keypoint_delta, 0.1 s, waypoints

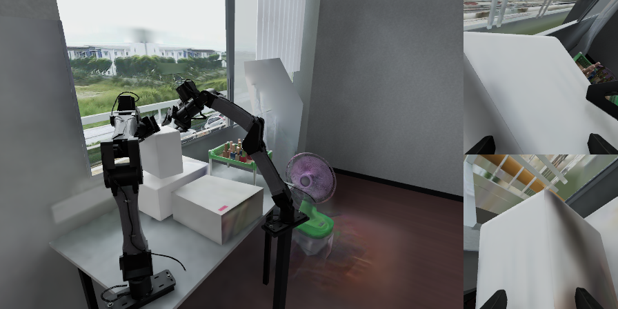R -276 318 1153, -75 59 31, 66 63 40, 57. L -342 325 1088, 16 44 88, 87 -48 8, 78. Camera 705, 0 36 93, 100 0 0

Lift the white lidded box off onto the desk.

R504489475493488474474489480 L522490475500491501511491507
